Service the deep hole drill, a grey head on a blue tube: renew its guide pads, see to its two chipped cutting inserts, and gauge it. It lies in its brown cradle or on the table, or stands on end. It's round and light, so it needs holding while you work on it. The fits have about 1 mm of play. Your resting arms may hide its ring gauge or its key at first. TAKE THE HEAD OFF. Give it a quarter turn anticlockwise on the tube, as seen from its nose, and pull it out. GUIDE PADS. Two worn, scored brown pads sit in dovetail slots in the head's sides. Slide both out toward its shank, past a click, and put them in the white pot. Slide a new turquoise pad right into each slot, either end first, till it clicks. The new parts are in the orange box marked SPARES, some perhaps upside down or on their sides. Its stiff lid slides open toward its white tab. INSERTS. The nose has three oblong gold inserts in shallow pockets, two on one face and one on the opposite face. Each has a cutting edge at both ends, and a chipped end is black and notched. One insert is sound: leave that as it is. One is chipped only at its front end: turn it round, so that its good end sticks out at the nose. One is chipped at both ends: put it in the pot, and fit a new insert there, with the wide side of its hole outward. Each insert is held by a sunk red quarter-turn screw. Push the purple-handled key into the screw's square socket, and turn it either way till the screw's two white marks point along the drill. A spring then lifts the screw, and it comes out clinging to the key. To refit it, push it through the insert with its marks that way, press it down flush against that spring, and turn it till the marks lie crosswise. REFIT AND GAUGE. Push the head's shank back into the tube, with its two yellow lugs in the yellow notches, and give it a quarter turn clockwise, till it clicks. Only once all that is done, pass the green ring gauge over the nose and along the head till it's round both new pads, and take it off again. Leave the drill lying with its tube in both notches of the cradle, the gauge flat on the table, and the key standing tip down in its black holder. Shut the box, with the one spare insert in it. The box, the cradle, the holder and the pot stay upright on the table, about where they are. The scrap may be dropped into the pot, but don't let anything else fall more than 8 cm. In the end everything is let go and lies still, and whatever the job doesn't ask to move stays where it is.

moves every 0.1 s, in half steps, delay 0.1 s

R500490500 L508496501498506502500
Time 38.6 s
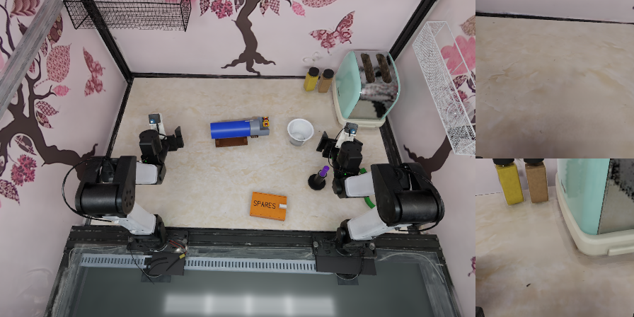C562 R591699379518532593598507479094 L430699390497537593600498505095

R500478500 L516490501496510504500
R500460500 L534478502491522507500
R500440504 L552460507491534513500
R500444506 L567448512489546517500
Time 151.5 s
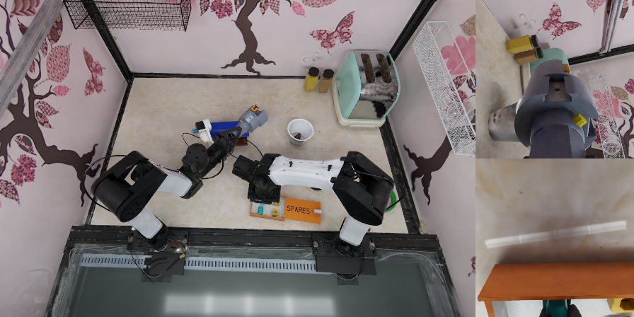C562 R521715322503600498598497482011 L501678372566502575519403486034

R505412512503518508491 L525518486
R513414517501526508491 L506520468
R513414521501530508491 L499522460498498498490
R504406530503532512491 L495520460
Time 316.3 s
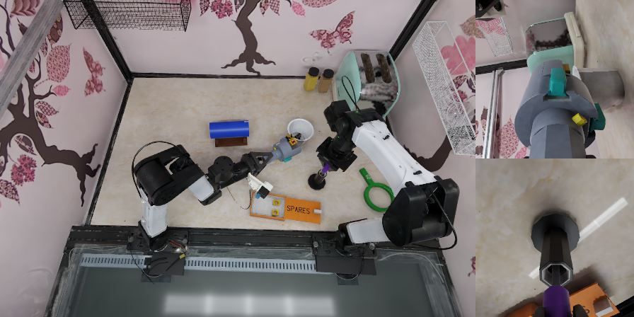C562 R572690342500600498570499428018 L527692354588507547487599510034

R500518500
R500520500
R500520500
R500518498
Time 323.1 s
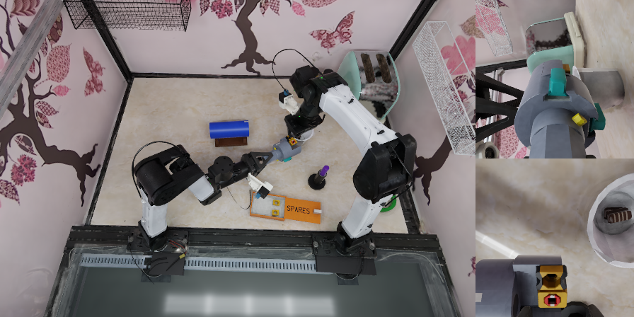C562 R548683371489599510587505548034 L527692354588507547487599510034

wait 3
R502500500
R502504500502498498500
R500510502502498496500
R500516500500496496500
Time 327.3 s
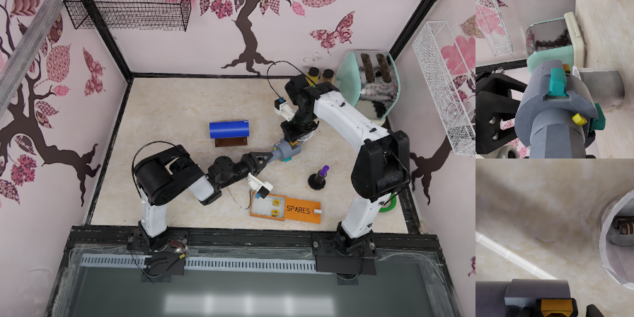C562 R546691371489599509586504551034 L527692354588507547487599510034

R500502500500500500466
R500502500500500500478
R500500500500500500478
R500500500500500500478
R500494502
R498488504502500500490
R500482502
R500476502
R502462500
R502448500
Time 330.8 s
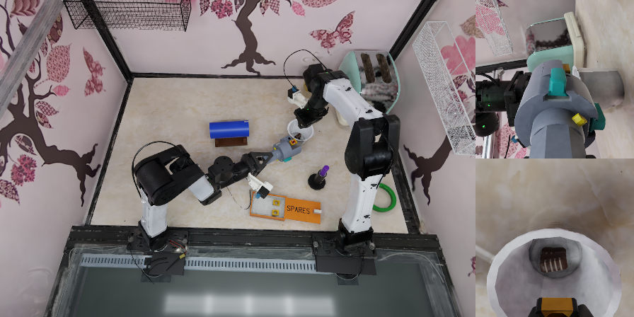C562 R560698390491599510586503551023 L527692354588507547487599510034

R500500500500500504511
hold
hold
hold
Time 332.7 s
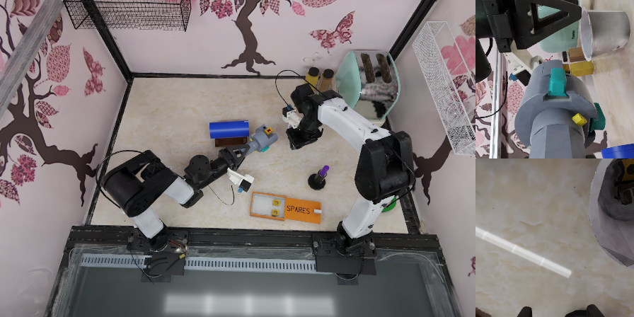C562 R551697366492600504592506540035 L507685359580504560488599510034

R479482420502528494500 L466492564496484506490
R482478445504522496500 L477486551498488504490
R483480449504524496500 L493480550500490502490
R484486441502526496500 L501482552500492502490
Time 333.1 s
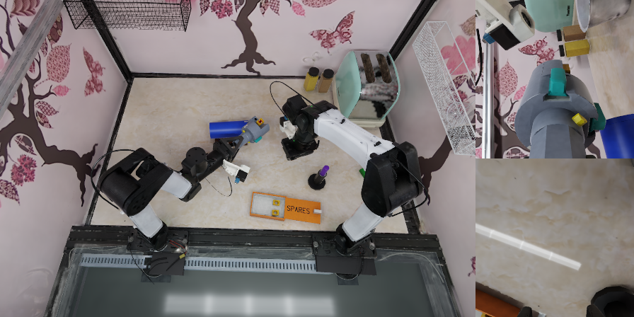C562 R547697355494600503594505533035 L502685367574506567486599507034

R483492423500528494500 L502482568500488502490
R486486443504522496500 L498490556498490502490
R485488447504524496500 L499506542494492506490
R486494441504526494500 L500518530491494507490
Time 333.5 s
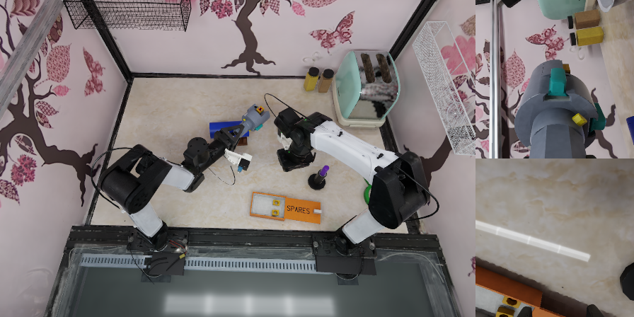C562 R543697344495600501597505525035 L503680375572502570488599510034

R483500425502528494500 L500516534491494507490
R485494447504522496500 L500512530494494506490
R487494451504526496500 L497510522496494504490
R485500447504526496500 L497512514496496504490
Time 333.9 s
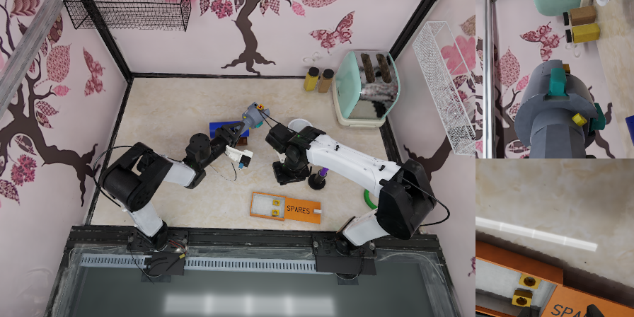C562 R539699333497600499598503518035 L503680378571504570486599508034

R481506429502528494500 L497512512496496504490
R485500449504522496500 L497508510
R487500459506526498500 L497508510
R488502463506526498500 L497506510
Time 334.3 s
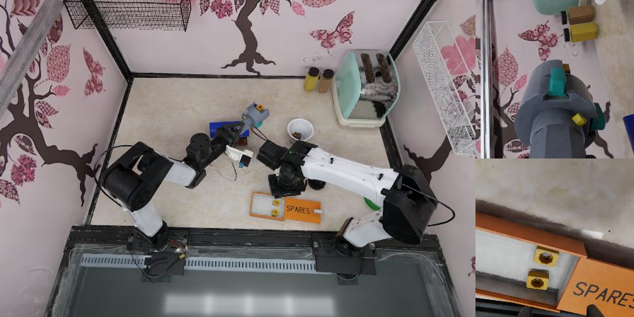C562 R536701322500600497599500511035 L503681378570505571486599507034

R489504459506522498500 L499504508
R486500463506520498500 L498502506
R492498475508518501500 L500502502
R491492481508518503500
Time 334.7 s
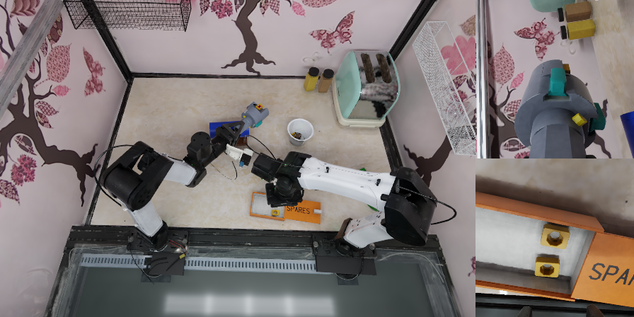C562 R534703315502600496600499504035 L503682379569507572485599505034

R493490486508514503500
R493486488508512505500
R495488488508512505500
R499488492508510505500
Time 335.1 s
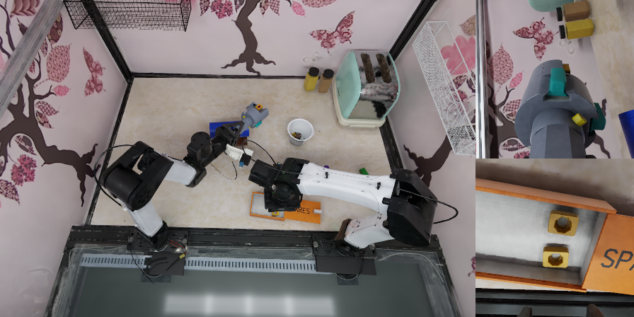C562 R532703312501600497600499499035 L503682380569507572485599505034

R498488496508508503500
R500488502508506503500
R502496502506506498500
R506502504504504496500
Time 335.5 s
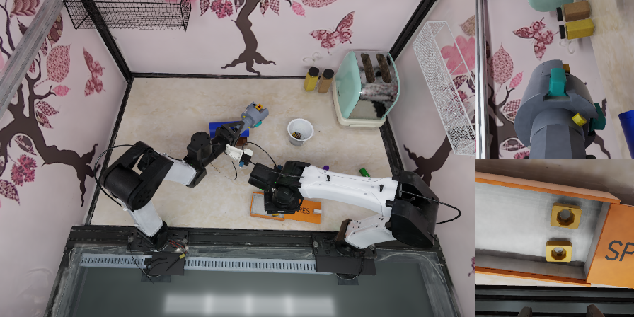C562 R531703310499600497600500497035 L503682380569507572485599505034

R506502502504504494500
R506502502504502494500
R506500504504502496500
R506498504504502496500
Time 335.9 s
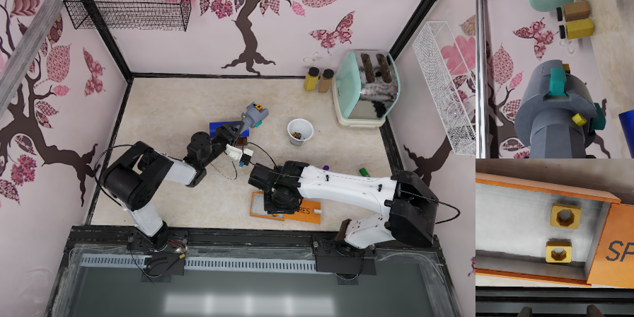C562 R531704310500600497600500496035 L503682380569507572485599505034

R506498504504502496500
R506498504504502496500
R506498504504502496500
R506498502
R504498502
R504498500
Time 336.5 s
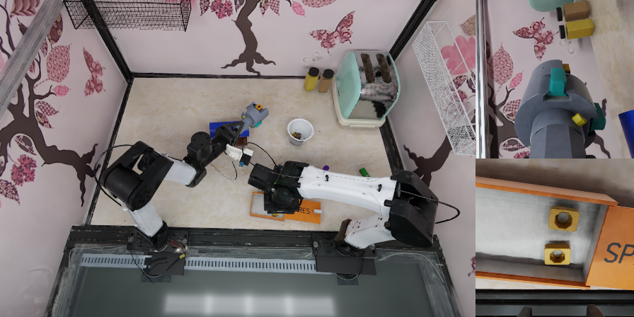C562 R532704311501600498600499496035 L503682380569507572484599505034

hold
hold
hold
hold
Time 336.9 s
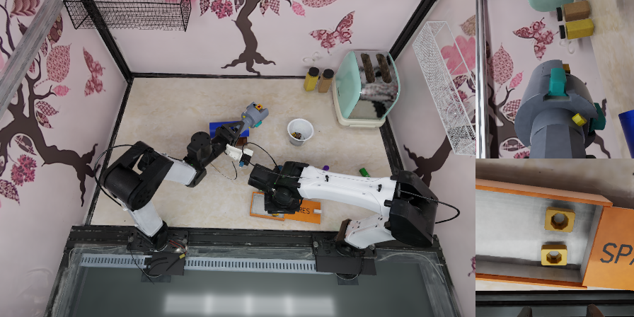C562 R532704311502600499600498495035 L503682380569507572484599505034

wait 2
R500500506500502502500
R501502510500504502500
R501510512
R499518512
R499530510
R499540508
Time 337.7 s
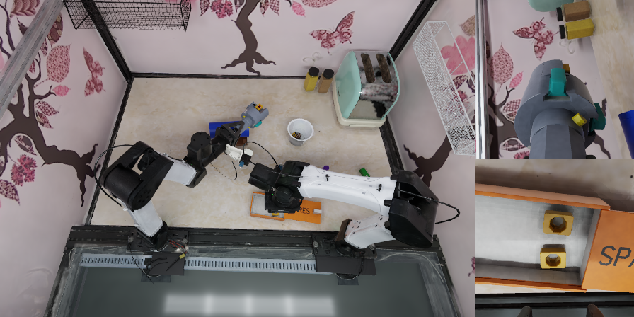C562 R533704311502600499600498494035 L503682380569507572484599505034

R498546506
R495548508
R491546507
R491542509
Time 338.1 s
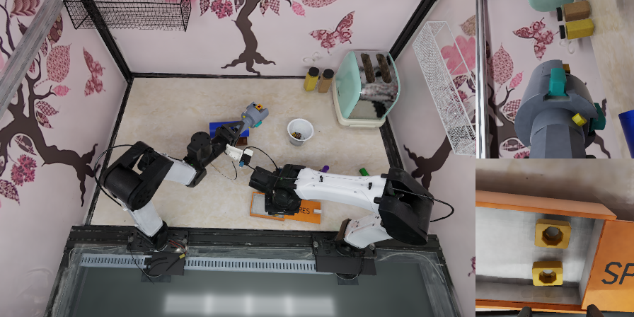C562 R533711311503600498600497494035 L503682380569507572485599505034

R491532509
R491526507
R493524508
R496522506
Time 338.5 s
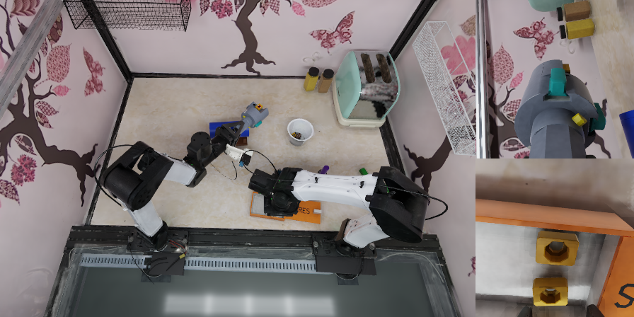C562 R533715312502600498600498494035 L503682380569507572485599505034

R498522506
R498520504
R500520504
R500518504
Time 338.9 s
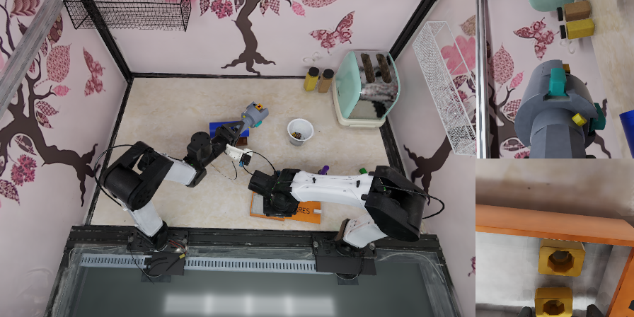C562 R532717312502600499600498494035 L503682380569507572485599505034

R500516504
R498512500
R498510496500496500500
R498510496
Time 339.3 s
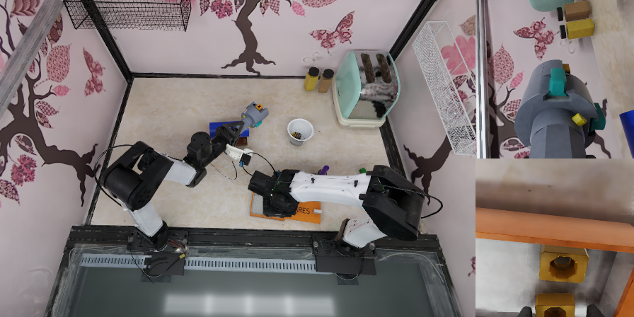C562 R532718312501600499600499494035 L503682380569507572485599505034

R500510498
R500510500
R500510500
R500510500
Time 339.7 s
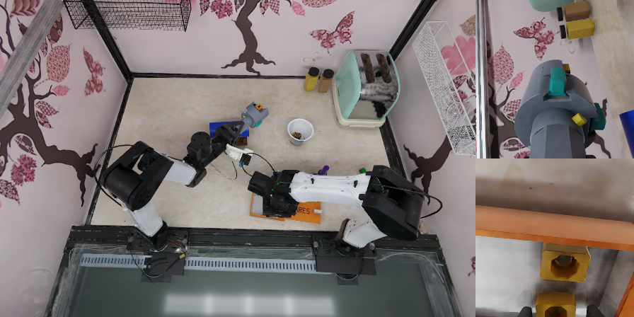C562 R532718312502600499600498494035 L503682380569507572485599505034

R502508500
R500504500
hold
hold
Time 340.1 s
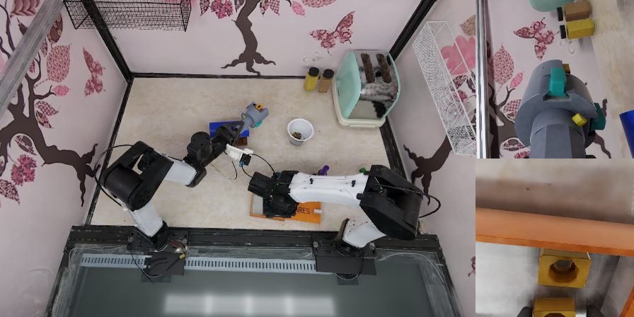C562 R532719312502600499600498494035 L503682380569507572485599505034

hold
hold
R500500500500500500466
R500500500500500500466
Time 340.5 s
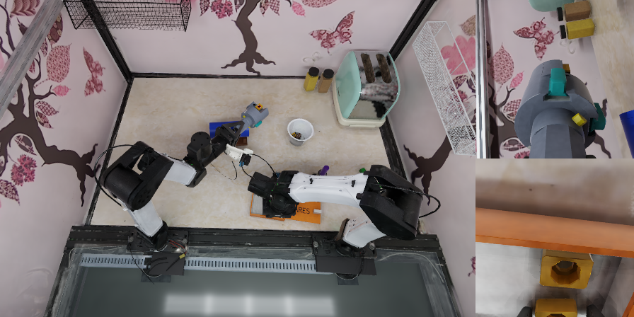C562 R532719312502600499600498495029 L503682380569507572485599505034

R500500500500500500478
R500500500500500500478
R500500500500500500478
R500496500
R500492500
R500474500
R500458500
R498434502500494500490
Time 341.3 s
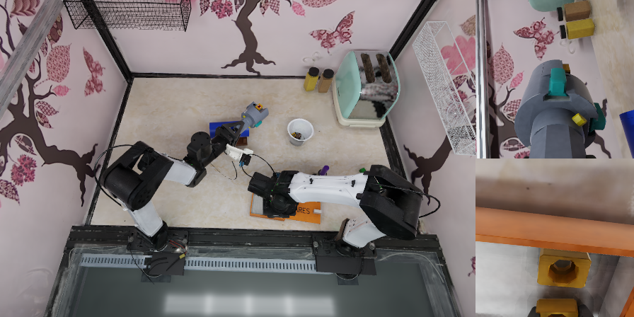C562 R533719311503600498600497495023 L503682380569507572485599505034

R496416504502488504490
R498412504502476502490
R504418502500464500490
R508428501498454496490
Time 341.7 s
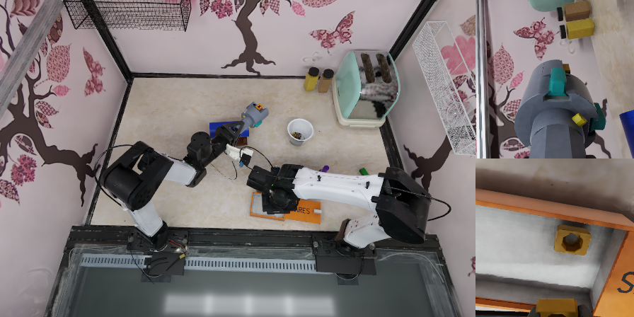C562 R531709312501600500600499502023 L503682380569507572485599505034

R510434501498448496490
R510438501500446498490 L494500496500504500490
R508438503500444498490 L491500491
R508438505500444500490 L470502472498516500490
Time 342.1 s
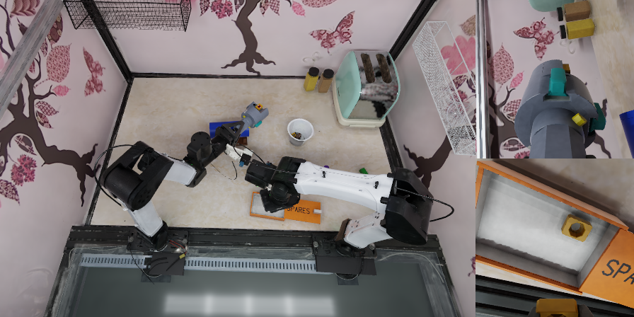C562 R531701313503600499596498527023 L503682380569507572485599505034

R506438506502442500490 L449504451498526500490
R506444506500446500490 L439504428496536498490
R508446505500448500490 L446494414498544496490
R506454504500458502490 L469488418500544494490
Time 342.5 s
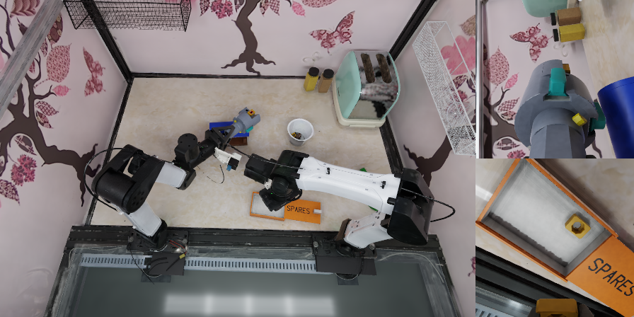C562 R530694314503600500585497552023 L494684375574509566485599503034

R506456504500458502490 L478492408500552496490
R506454504500454502490 L479498398498556496490
R504460504502464502490 L484504415496546498490
R502458504502462502490 L492508407494548498490
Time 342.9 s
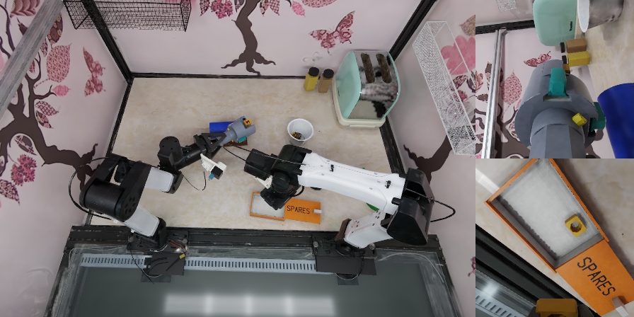C562 R531689315504600500572497569023 L487682366586506551490599507034

R504458504500458502490 L497510400492552499490
R502452506500450502490 L499516386490558499490
R500454506500446502490 L504518380488560499490
R502458504500444500490 L518524377486562501490
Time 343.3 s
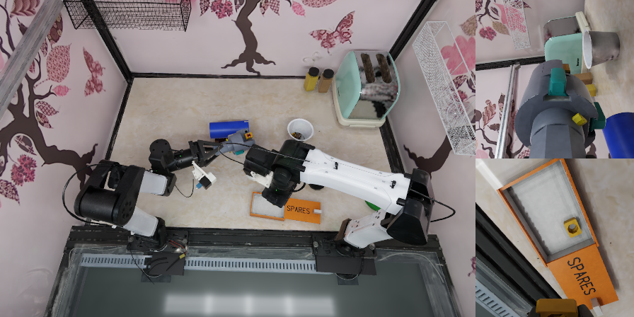C562 R530684316503600502556497583023 L486680355595503530493599510034

R504462504498444500490 L524524377484560501490
R504466504498446498490 L536522382484558501490
R504468504498446498490 L544524385482556501490
R502474502498458500490 L534526408480542503490
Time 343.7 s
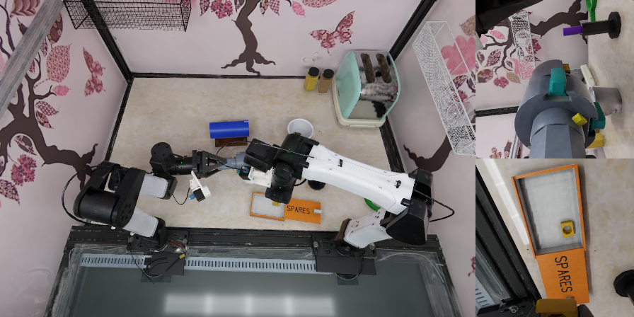C562 R530680318502600503531496595023 L491680340600502503498599512034

R502476502498460500490 L535530418476536504490
R502476502498458500490 L541530423476534506490
R500478502498464500490 L538530434476528506490
R500476504496460500490 L529526448477522509490
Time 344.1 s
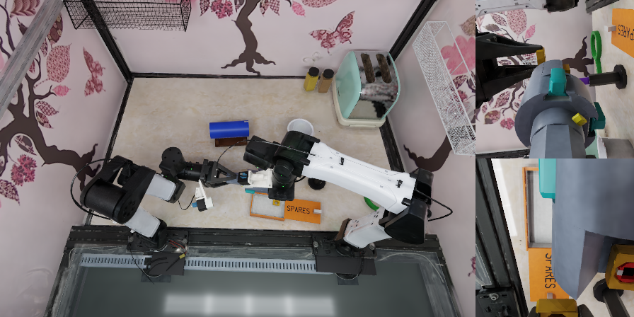C562 R530677318503600504511496599023 L498681328598501481501599512034

R500476504496456500490 L524522464480516507490
R500474504496450500490 L516520477479510509490
R502474502498446500490 L507522484479506509490
R502476502498444500490 L499520492479500509490
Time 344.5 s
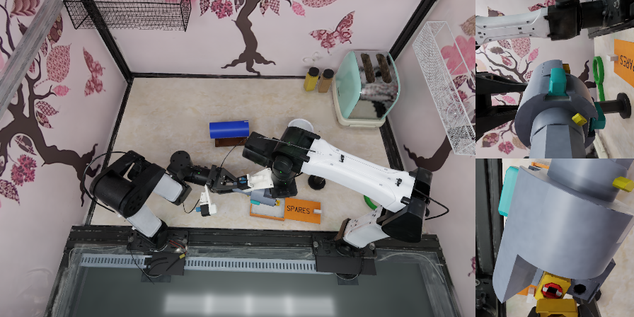C562 R529675320503600505489496599023 L502682322596500472503599511034

R502478502498444500490 L498520494481500511490
R502480504496444500490 L498524494479500511490
R500482504496444500490 L498524494479500511490
R500484504496442500490 L498522494481500511490
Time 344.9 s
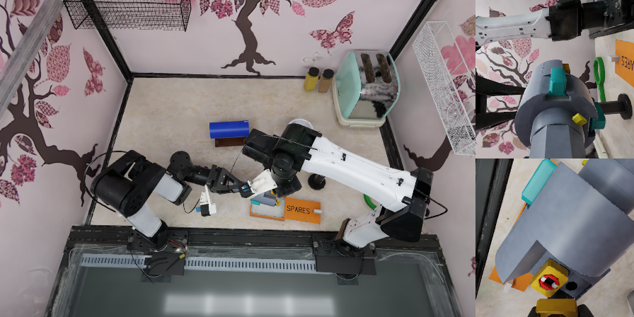C562 R529673321502600506462496592023 L502682322596500471503599510034

R500484502496442500490 L496522494483500509490
R500486502496442500490 L496520496485500509490
R500486502496442502490 L498512496490500505490
R500488502496442502490 L498508498494500504490
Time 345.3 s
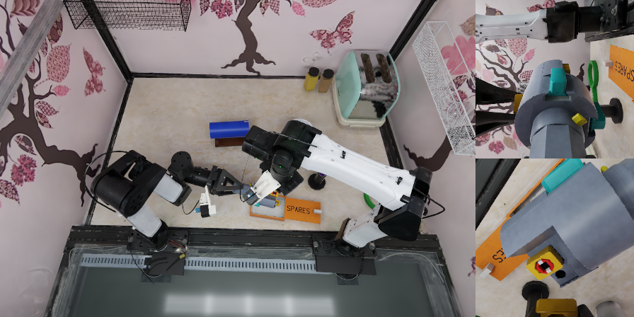C562 R528672322501600506438496578023 L502683322596501471500600504034

R500490502496442502490
R498492502496442502490
R496494502496442502490
R496498502496444502490
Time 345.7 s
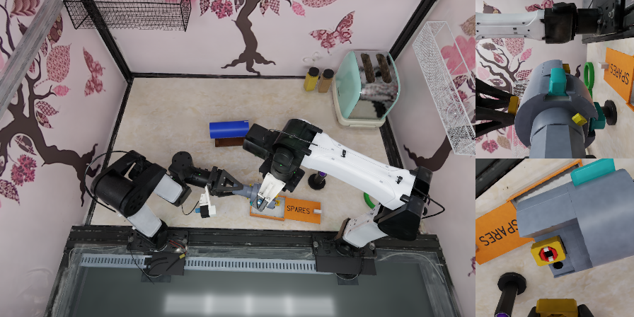C562 R528672323501600506418498557023 L502684321596502471499600501034

R494500502496444502490
R494506502496456504490
R496512500496466504490
R498516498496476502490
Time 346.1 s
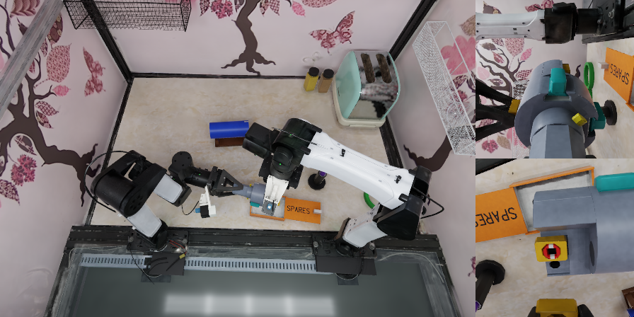C562 R527673324500600506406498535023 L502684321596502471499600501034

R498512496496484502490
R498510496496490504490
R498512496496496504490
R500508494496498504490
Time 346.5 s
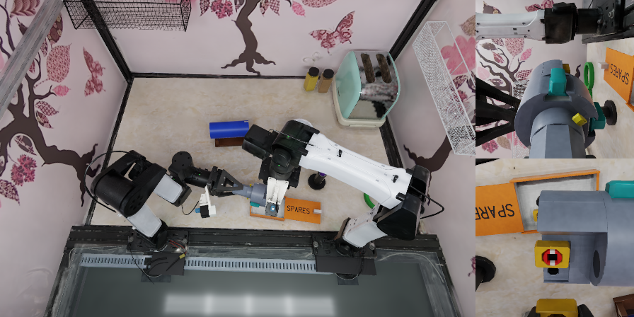C562 R527675324500600506404499527023 L502684321596502471499600501034

R498502496
R500496496496500504490
R500496494
R503496492496502504490
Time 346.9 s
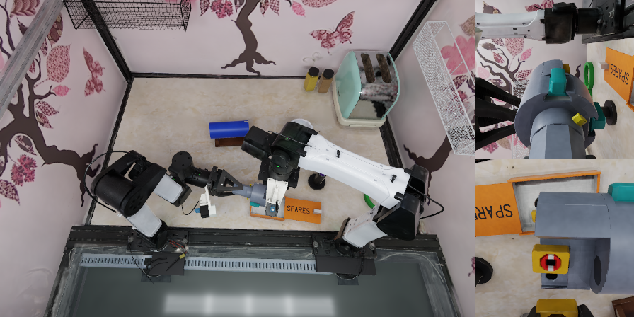C562 R526676324500600506403499526023 L502684321596502471499600501034

R502496494496502504490
R502496494496502504490
R502496494
R503496492
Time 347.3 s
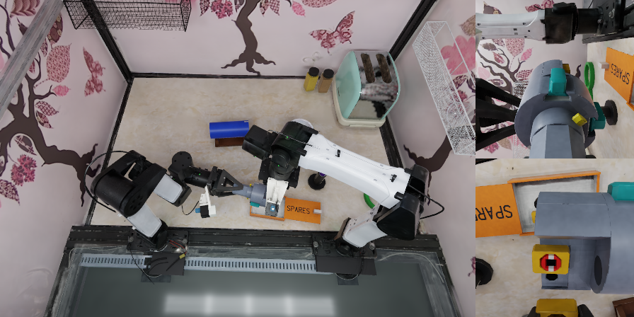C562 R527676324500600505404498526023 L502684321596502471499600502034

R502496494
R502496496
hold
hold
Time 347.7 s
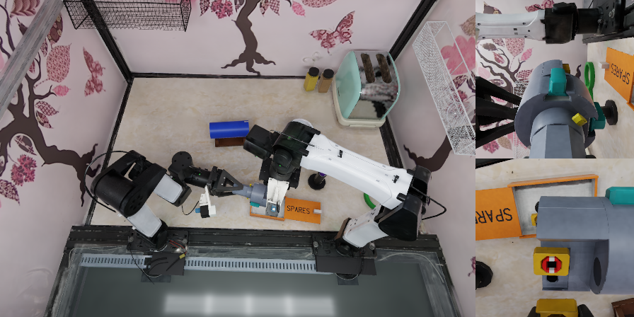C562 R527676324498600504404497526023 L502684321596502471499600502034

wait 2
R502502498
R504504498
R504510498498502502490
R502512500
R500514502
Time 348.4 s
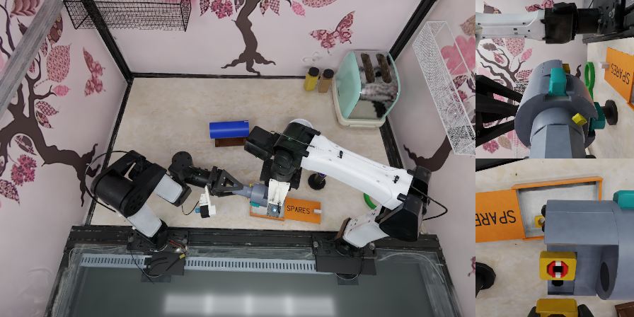C562 R528677323499600503404498527023 L502684321596502471499600502034

R494512506502502506490
R492510505502500506490
R489506507502500506490
R488502507504500506490
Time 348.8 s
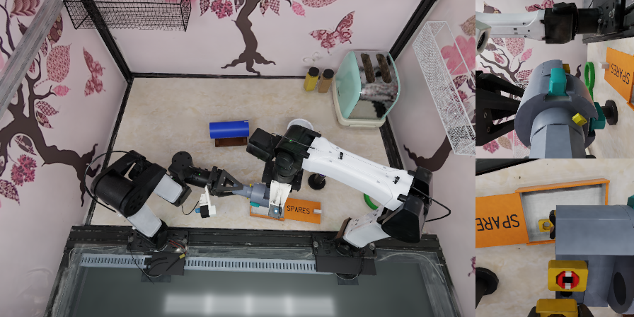C562 R529679323499600502404499528023 L502684321596502471499600502034

R489500507504500506490
R492500505
R492500505
R492500505
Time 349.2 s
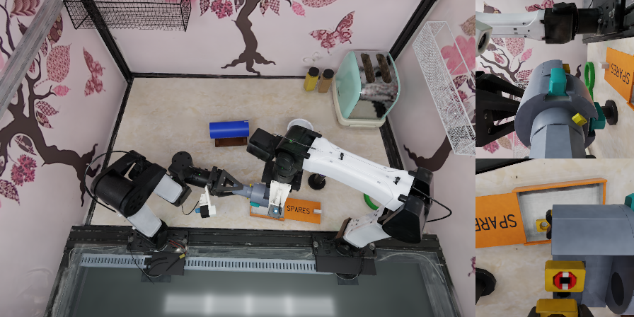C562 R528679323498600503404497528023 L502684321596502471499600502034

R492500503
R496500502
hold
hold
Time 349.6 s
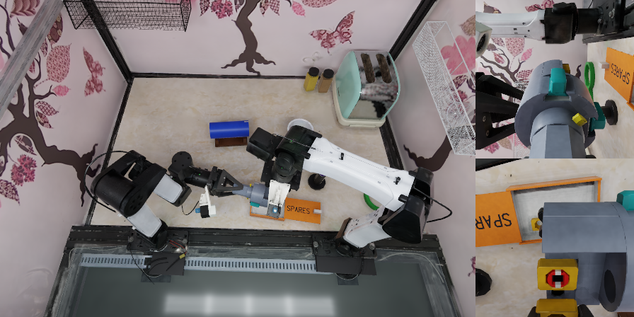C562 R527679323496600504404495528023 L502684321596502471499600502034

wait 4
R500500500502500496490
hold
R500502500504502496490
R500504502504502494490
R500506502504502496490
R502508502
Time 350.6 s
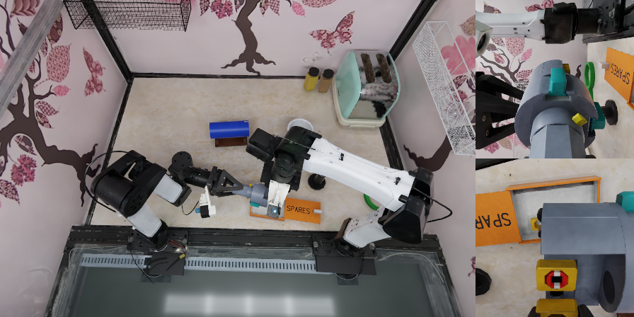C562 R527679323497600504404495527023 L502684321596502471499600502034

R502512502
R500510504
R498508504
R498504504
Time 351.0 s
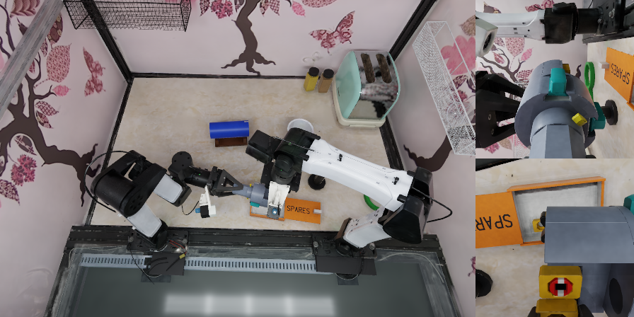C562 R528681323497600504404496528023 L502684321596502471499600502034

R500504504
R500504504
R500502504
hold
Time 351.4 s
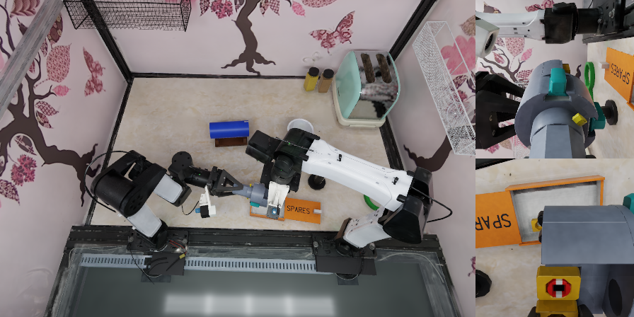C562 R528681323497600505404496528023 L502684321596502471499600502034

hold
hold
hold
hold
